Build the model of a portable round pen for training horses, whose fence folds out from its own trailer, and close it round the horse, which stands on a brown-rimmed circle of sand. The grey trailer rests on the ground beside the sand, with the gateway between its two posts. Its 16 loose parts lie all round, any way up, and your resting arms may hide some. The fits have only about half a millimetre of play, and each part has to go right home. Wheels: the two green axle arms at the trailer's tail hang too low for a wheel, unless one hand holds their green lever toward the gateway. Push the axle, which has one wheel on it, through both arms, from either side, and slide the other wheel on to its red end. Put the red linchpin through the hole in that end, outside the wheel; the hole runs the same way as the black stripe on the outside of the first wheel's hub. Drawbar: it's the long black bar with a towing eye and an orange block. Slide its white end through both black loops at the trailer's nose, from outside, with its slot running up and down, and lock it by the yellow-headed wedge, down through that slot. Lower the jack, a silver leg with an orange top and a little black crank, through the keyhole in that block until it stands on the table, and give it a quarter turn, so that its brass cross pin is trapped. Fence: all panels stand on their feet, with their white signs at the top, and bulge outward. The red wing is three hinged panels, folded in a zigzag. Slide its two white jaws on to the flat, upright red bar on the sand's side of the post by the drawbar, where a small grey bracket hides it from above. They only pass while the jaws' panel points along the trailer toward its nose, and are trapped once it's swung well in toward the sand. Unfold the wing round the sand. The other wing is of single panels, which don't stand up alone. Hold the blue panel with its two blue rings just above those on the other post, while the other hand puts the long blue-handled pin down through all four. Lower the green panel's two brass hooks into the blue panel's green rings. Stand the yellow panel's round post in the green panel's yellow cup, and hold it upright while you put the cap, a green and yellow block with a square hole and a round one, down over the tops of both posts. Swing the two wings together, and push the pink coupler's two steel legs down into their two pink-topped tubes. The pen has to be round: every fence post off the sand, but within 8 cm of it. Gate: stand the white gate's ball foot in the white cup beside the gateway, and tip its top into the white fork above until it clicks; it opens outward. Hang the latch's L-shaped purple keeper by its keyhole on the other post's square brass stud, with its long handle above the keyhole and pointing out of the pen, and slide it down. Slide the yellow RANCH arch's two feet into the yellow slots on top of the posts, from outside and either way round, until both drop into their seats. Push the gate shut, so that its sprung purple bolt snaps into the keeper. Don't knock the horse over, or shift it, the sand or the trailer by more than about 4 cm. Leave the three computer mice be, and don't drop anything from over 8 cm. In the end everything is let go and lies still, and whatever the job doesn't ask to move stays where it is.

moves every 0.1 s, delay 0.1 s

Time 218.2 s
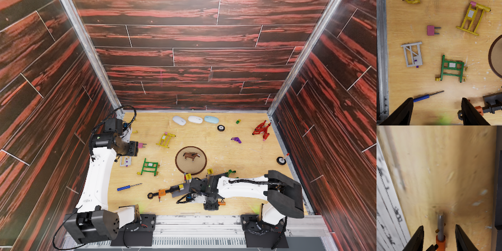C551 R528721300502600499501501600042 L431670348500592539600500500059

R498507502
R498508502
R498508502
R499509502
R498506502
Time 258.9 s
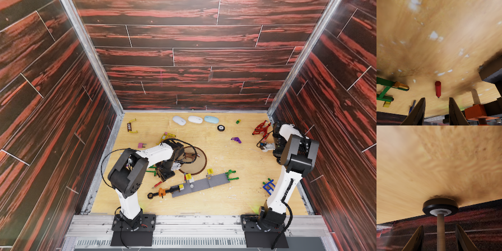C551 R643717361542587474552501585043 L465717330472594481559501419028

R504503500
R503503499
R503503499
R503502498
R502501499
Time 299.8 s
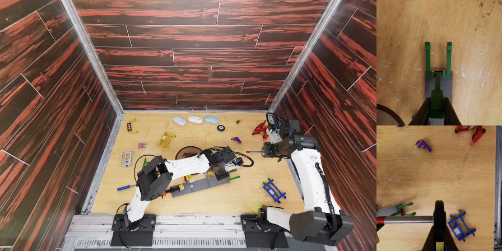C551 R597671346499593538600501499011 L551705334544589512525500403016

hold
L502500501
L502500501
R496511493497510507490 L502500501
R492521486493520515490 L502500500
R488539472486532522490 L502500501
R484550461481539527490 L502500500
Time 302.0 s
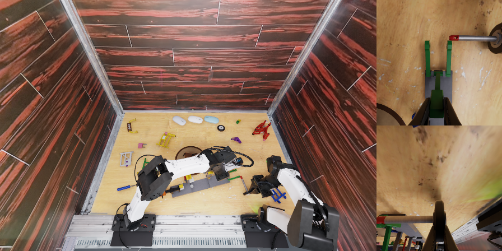C551 R581713312464593494523503403011 L550705334544589511525500403016

R492502486495499504490
R492502487495499504490
R493501487495499504490
R493500488495498504490
R494499490496498503490
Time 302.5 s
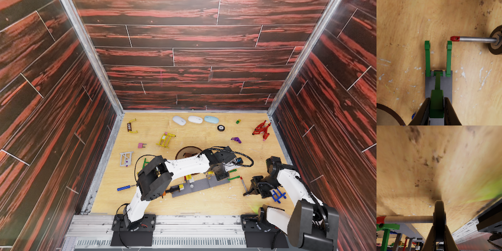C551 R581714310463593493522501403011 L550705334544589511525500403016

R497498495498499502490
hold
R503500501
R503500502
R503500502
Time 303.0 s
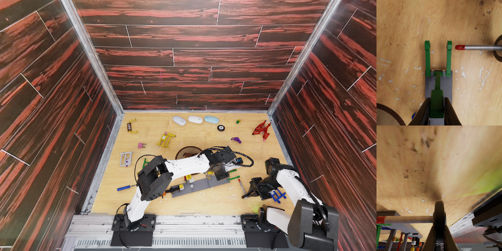C551 R579714308459591489525500403011 L550705334544589511525500403016

R503501502
R503500502
R502500502
R502500502
R502500502
R502500502
R501500502
R501500502
hold
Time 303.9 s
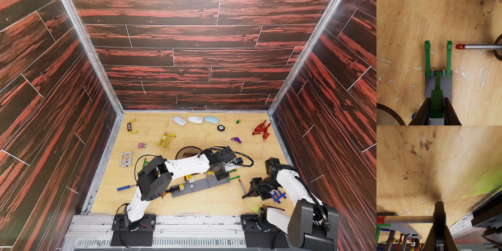C551 R579714308460591489525499403011 L550705334544589511525500403016

hold
R500499503
R500499504
R499499504
R499499505
R499499505
R499499505
R499499504
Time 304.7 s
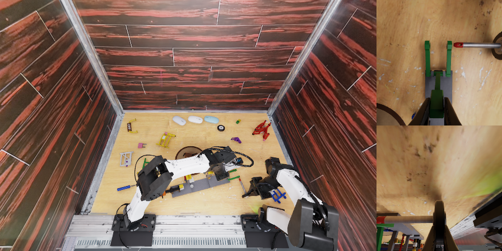C551 R579714309461591490523500403011 L550705334544589511525500403016

R499499503
R498499502
R498499502
R498499502
R499499501
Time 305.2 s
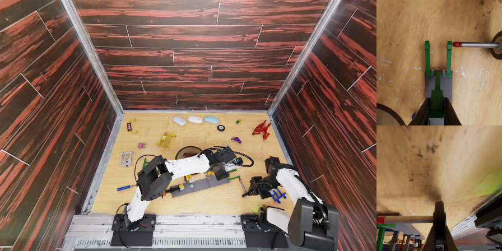C551 R579714310461591490523500403011 L550705334544589511525500403016

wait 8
R499499499
R499499499500499501490
R499499499
R499499499
R499499499
hold
hold
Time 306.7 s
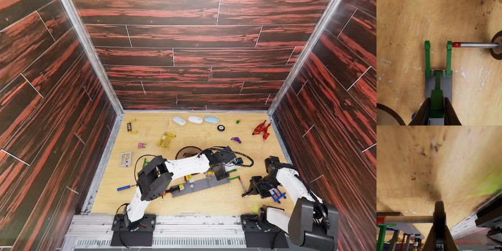C551 R579713310460591490524500403011 L550705334544589511525500403016

hold
hold
R499500501
R499500502
R499500503
R499501504
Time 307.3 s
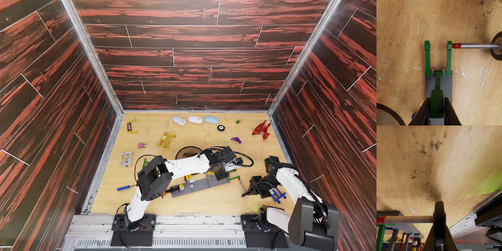C551 R579713310460591490525500403011 L550705334544589511525500403016

R500501504
R499501505
R499501507
R499500509
R499501511
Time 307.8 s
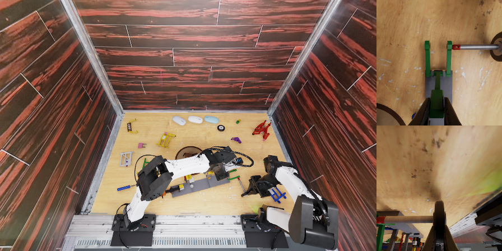C551 R578713310460591488525498403011 L550705334544589511525500403016

R500500500500500500490
R500500500500500500490
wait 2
R501501499
R502501497502500500490
R503501495503501500490
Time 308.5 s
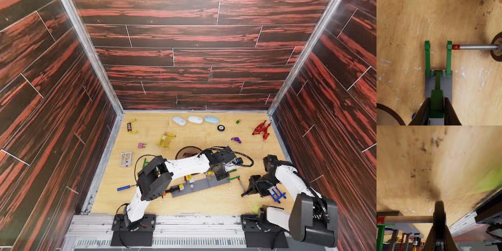C551 R578713310460591487525497403011 L550705334544589511525500403016

R503502493503501500490
R503503494
R502504495501501500490
R501504495
R500504495
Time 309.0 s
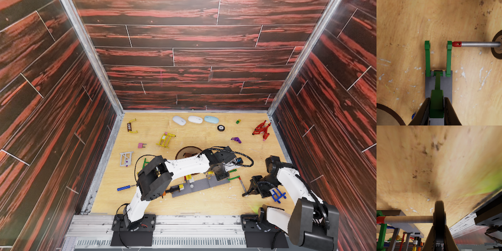C551 R579712310460591490525501403011 L550705334544589511525500403016

R500504496
R500504496
R500503497
R500502499
hold
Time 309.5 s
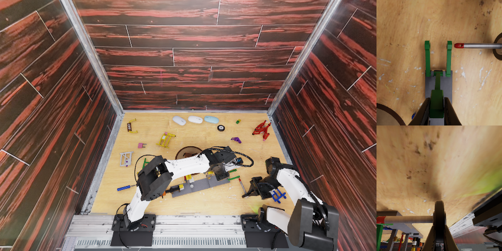C551 R579713309460591490524500403011 L550705334544589511525500403016

hold
hold
hold
hold
hold
